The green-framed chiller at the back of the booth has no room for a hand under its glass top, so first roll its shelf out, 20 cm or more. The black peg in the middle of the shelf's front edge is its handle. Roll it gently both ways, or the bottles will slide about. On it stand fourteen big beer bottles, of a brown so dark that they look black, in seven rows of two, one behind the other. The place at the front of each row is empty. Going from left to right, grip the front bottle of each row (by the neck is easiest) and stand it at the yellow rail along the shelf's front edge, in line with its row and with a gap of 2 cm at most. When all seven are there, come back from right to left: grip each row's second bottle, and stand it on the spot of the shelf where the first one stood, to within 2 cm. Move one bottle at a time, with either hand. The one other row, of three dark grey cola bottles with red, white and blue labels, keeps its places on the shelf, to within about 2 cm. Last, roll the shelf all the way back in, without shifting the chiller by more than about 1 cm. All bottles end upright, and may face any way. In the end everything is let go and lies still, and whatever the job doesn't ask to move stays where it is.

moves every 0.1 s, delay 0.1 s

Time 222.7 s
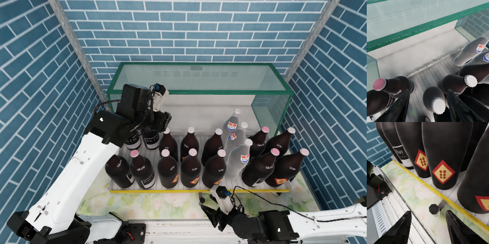C550 R523664288431546556570521568055 L479606351537559571589499455060

L461512509494487504500
L460513511495487503500
L463515509495488503500
L469518506494490503500
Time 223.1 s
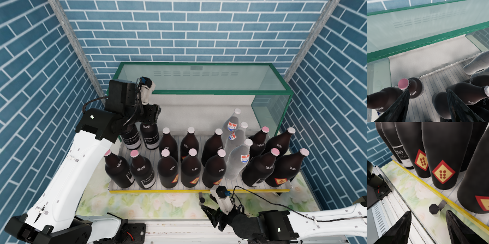C550 R523664288431546556570521568055 L469602358529554579594499466060

L474522503492491503500
L477523500491492503500
L480523498491493503500
L483525497490494503500
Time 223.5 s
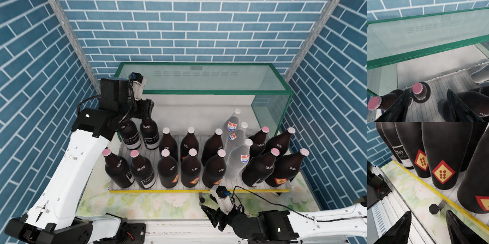C550 R523664288431546556570521568055 L463601362525550583596499472060

L486529495488495503500
L488531494487496503500
L489535494486496504500
L490537494485496504500
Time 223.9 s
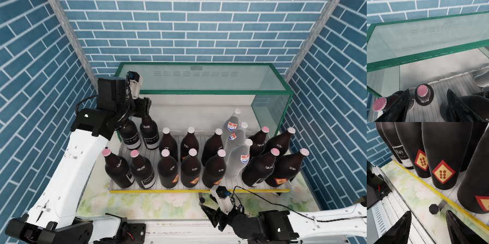C550 R523664288431546556570521568055 L461601363523549584597499474060

L491537494485496504500
L492535494485497504500
L492535493485497504500
L493534493485497503500
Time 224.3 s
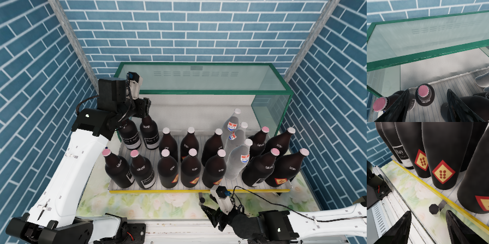C550 R523664288431546556570521568055 L461602364522549584597499475060

L493533492485497503500
L493533492485497503500
L493533492485497503500
L493531491486497503500
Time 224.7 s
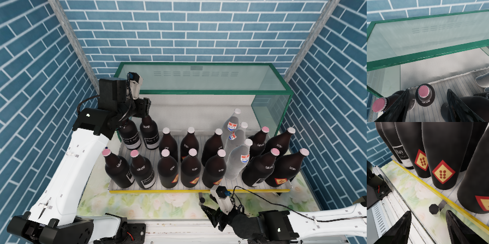C550 R523664288431546556570521568055 L460603365521551583597499476060

L495527489487498503500
L496521488490499503500
L497516490492500502500
L498512492494500501500
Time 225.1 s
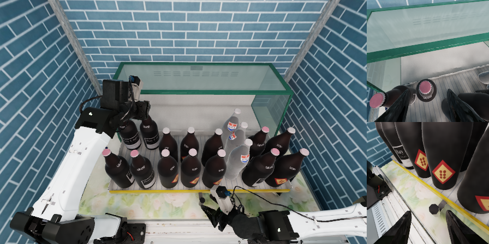C550 R523664288431546556570521568055 L459608363519558579597499478060

L499507494496500501500
L500503497
hold
hold
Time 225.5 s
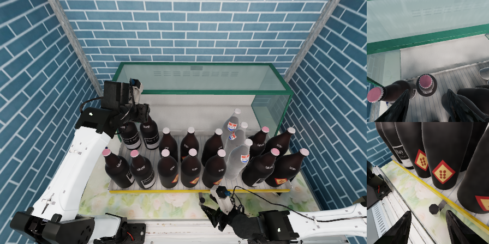C550 R523664288431546556570521568055 L459611362518561577598499478060

L501497501
L501497501
L501497501
L501497501
L501497501
L501497501
L501497501
L500498501
L500497501
L500497501
L501506505499500500500
L500515509496500500500
L500528514493500501500
L500538517490499502500
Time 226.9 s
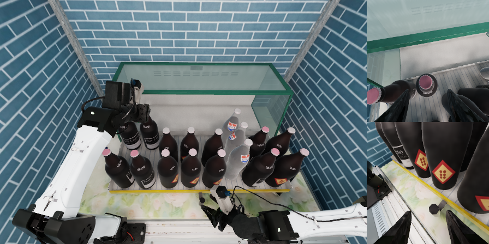C550 R523664288431546556570521568055 L459614364517564575598500478060

L499530513492499501500
L499528510493499501500
L498525508493499501500
L497518506495499501495
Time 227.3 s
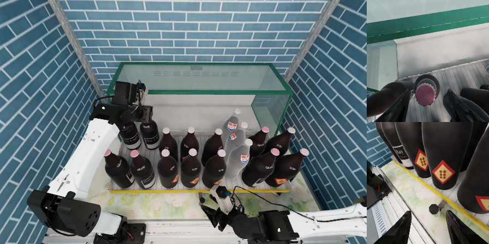C550 R523664288431546556570521568055 L460622368516569570598500478060

L497514504496499501495
L497506501498499500460
L497501499500499500460
L497500499500500500464
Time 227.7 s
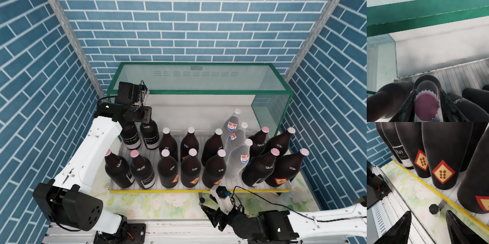C550 R523664288431546556570521568055 L459625369514572568598500479032

L499500498500500499469
L501477500508501498469
L503453502516501496469
L503453502516501496490
L503454502516501496490
L503454502516501496490
L502454502516501496490
L502455502516501496490
L502455502516501496490
L502455502515501496490
L502456502515501497490
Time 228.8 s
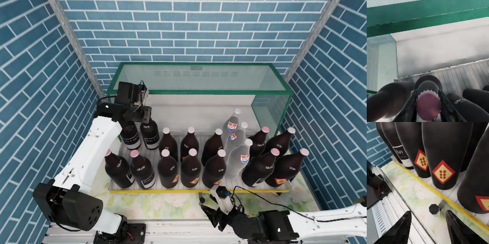C550 R523664288431546556570521568055 L459625369514572568598500479032

L502457503515501497490
L502458506516501497490
L503454508517501497490
L504452510517501496490
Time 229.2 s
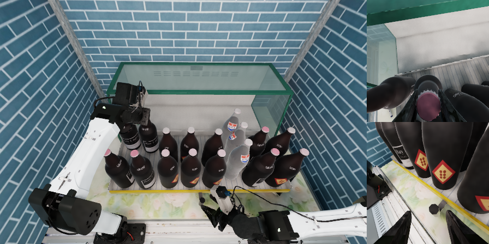C550 R523664288431546556570521568055 L458623365514573567598500479032

L503456505516501497490
L502464499513501497490
L501475490510501498490
L501484484508501499490
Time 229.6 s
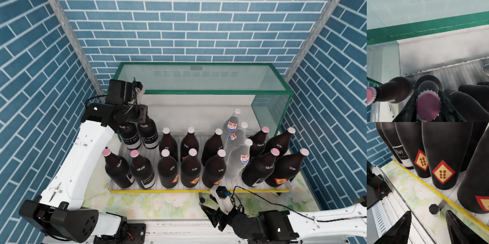C550 R523664288431546556570521568055 L458614361516568572598499479032

L501491483507501499490
L502499487506502499490
L503504495504501499490
L504507503504501500490
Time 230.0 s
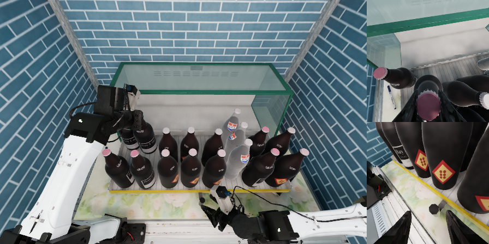C550 R523664288431546556570521568055 L456611351517567573598499478032

L505506509505501500490
L506503512506501499490
L505500513507501499490
L504499514508500499490
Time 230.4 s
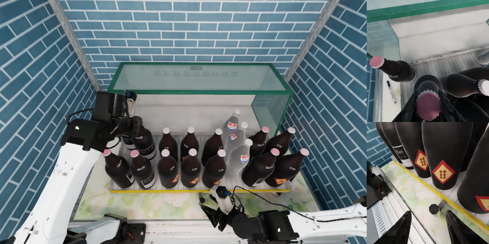C550 R523664288431546556570521568055 L456614346517569570597499477032

L505501515507501499490
L505504515507501499490
L506504518507501499490
L506503520507501499490
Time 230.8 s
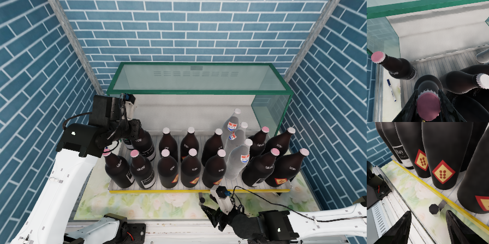C550 R523664288431546556570521568055 L455614343517569571597499477032

L507499523507501499490
L507497525508501499490
L507497525508501499490
L507497525508501499490
L507496524508500499490
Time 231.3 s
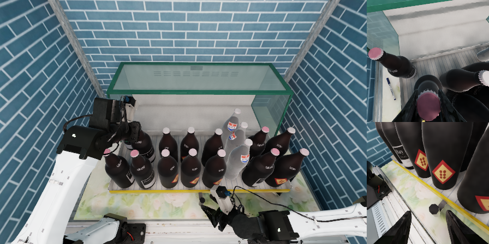C550 R523664288431546556570521568055 L455616342517570570597499477032

L506493524508500499490
L505489523509500498490
L504488522509500498490
L503485519510499498490
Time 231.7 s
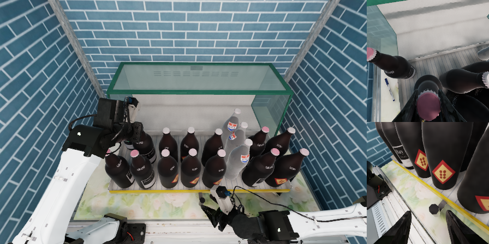C550 R523664288431546556570521568055 L457618344518571568597499476032

L503483517510499498490
L502483515510499498490
L503483515510500498490
L503483514510500498490
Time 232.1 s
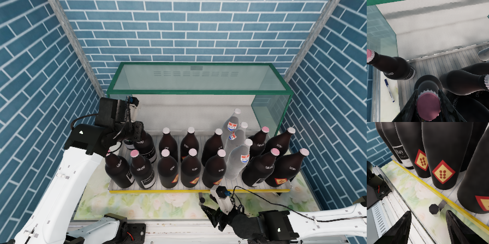C550 R523664288431546556570521568055 L457619345518571569597499476032

L503488515508500498490
L503494515507500498490
L503499517504500499490
L505503519503500499490
L505504519501500500490
L505504518501500500490
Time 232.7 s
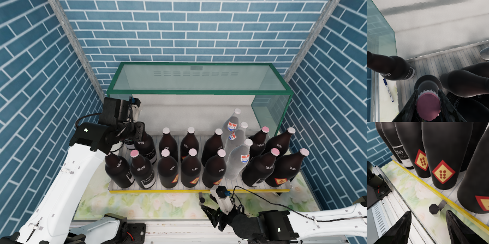C550 R523664288431546556570521568055 L457623347517574565597499476032

L504502517501500500490
L503502515501500500490
L501510506498500500490
L499518497495500501490
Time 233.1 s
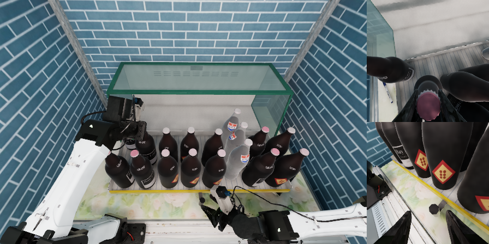C550 R523664288431546556570521568055 L458624349517574565597499476032

L497528485490500502490
L495539474486500503490
L494542471483500504490
L494541474483500504490
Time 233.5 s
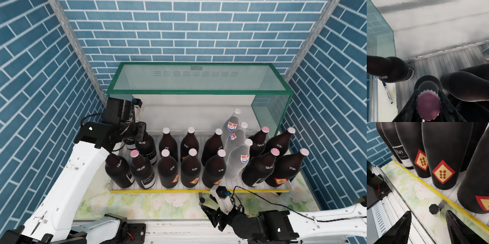C550 R523664288431546556570521568055 L457625347517573566597499476032

L495541477481500504490
L495541477481500504490
L495541477481500504490
L495541477481500504490
L495541477481500504490
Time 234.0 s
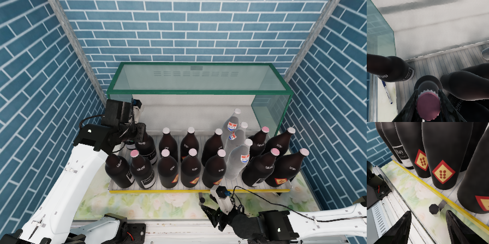C550 R523664288431546556570521568055 L457625347517572567597499476032

L495540478481500504490
L495540479481500504490
L497522488489500502529
L499504496497500500529
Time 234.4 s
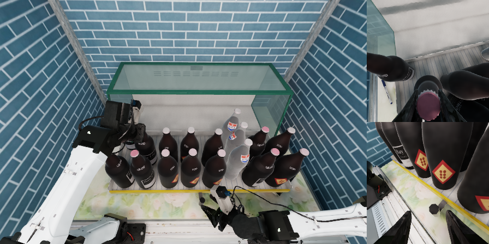C550 R523664288431546556570521568055 L457625347517572567597499476033

L500492497500500500525
L499483494501500500500
L490472495503498500500
L482464498505495499500
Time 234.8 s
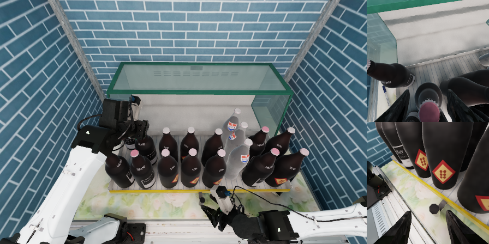C550 R523664288431546556570521568055 L458616350519563575597499476060

L470477502502492500500
L462492505498489501500
L461507507493488501500
L475515502490493501500
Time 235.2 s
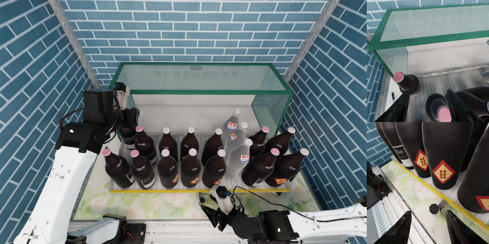C550 R523664288431546556570521568055 L449605354512553584599500486060

L479516502490494501500
L479516500490494501500
L477513501491493501500
L479514500491494500500
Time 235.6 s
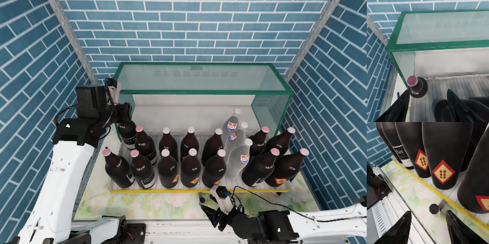C550 R523664288431546556570521568055 L441604358505552586600499494060

L483516499490495500500
L486517497490495500500
L492518495489497500500
L494521494488498500500
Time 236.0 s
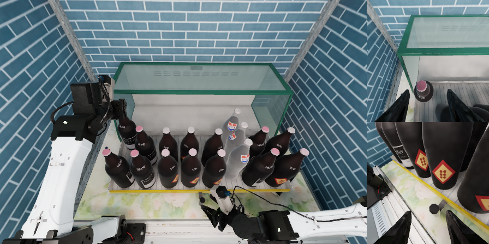C550 R523664288431546556570521568055 L436603361501550587600499499060

L494524494488498500500
L493526494487497500500
L493528494486497499500
L492531494485497499500
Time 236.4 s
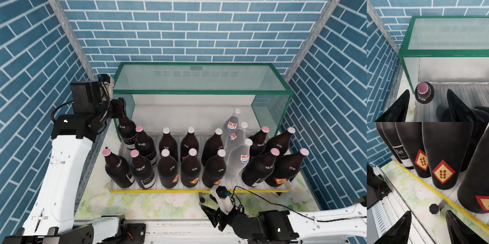C550 R523664288431546556570521568055 L436603363500550587600499500060

L493529493486497499500
L495526491487498499500
L497523490488499499500
L497524489487499499500
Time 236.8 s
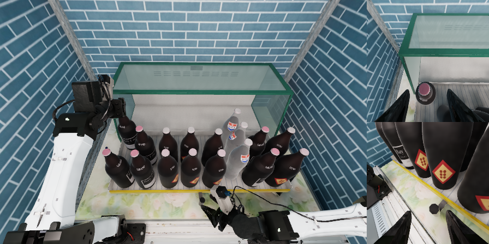C550 R523664288431546556570521568055 L434604364499551586600499501060

L497524489487499499500
L498524489487499500500
L499523489487499500500
L500521488489499499500
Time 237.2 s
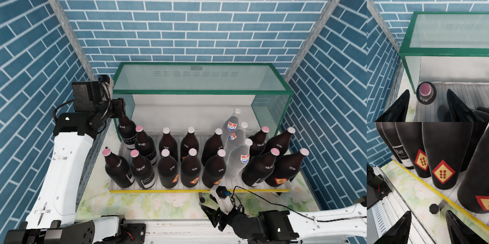C550 R523664288431546556570521568055 L434606364499554584600499502060

L500516489491499500500
L500513490493499500500
L500510492494499500500
L500506494496500500500
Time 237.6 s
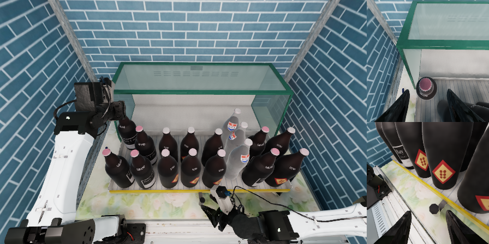C550 R523664288431546556570521568055 L434609362498559581600500503060

L500503496
hold
hold
L500498501
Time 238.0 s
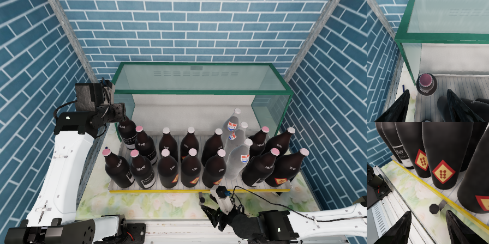C550 R523664288431546556570521568055 L434611361498561579600500503060

L501498501
L501498501
L500498501
L500498501
L500498501
L500498501
L500498501
L500498501
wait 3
L499507504498500500500
L498516508495499500500
L496530514491499499500
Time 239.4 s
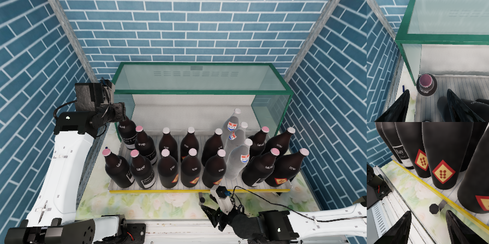C550 R523664288431546556570521568055 L434611361498561579600500503060

L495541520488499499500
L496534515490499499500
L497530512491499499500
L498525509493499499500
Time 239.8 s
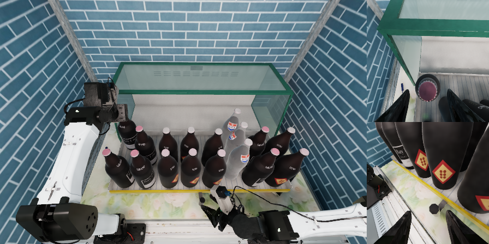C550 R523664288431546556570521568055 L432620367497568573600500504060

L498519507494499500495
L499515505496500500495
L499507501498500500460
L500503500499500500460
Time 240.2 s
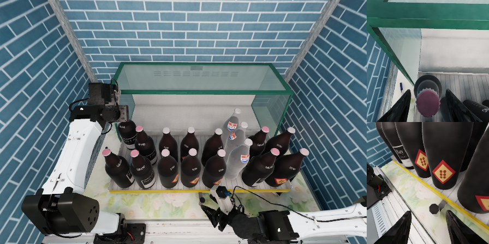C550 R523664288431546556570521568055 L432624369497571571600500504037

L499503500499500500464
L500503499499500500470
L500479502507500500470
L499455504515500501470
